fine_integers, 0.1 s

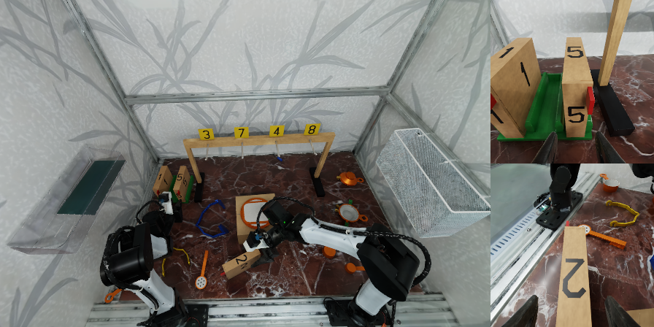R 164 54 109, -38 78 -50, 90 44 -1, 61. L 410 378 80, 96 -6 -26, -6 -100 2, 37. Camera -54 50 869, 65 1 -76, -2 -100 -3
16401,5427,10858,-11556,-18322,-6507,6086,40960,37849,8044,24524,-540,18849,3703

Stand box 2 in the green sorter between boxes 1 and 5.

16484,5450,10573,-11714,-18389,-6558,6012,40963,37825,8048,24516,-550,18845,3728
